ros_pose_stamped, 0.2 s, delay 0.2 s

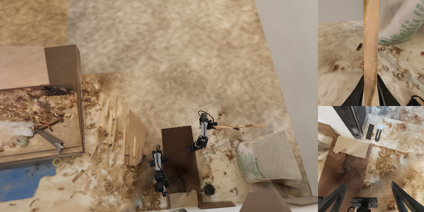R 277 -277 318, 49 1 -87, -1 -100 -1, 92. L -119 480 204, 48 75 -46, 85 -53 2, 25. Camera 186 -283 2440, -31 11 -94, 33 94 0
right_pose: {position: {x: 0.2766, y: -0.2768, z: 0.3176}, orientation: {x: -0.967, y: 0.004, z: -0.255, w: 0.004}}
right_gripper: {position: 0.0918}
left_pose: {position: {x: -0.1194, y: 0.4796, z: 0.2040}, orientation: {x: -0.744, y: -0.420, z: -0.458, w: 0.244}}
left_gripper: {position: 0.0245}

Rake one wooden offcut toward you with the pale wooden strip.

right_pose: {position: {x: 0.2766, y: -0.2768, z: 0.3177}, orientation: {x: -0.967, y: 0.005, z: -0.256, w: 0.004}}
left_pose: {position: {x: -0.1143, y: 0.4793, z: 0.2099}, orientation: {x: -0.738, y: -0.412, z: -0.473, w: 0.249}}
left_gripper: {position: 0.0000}
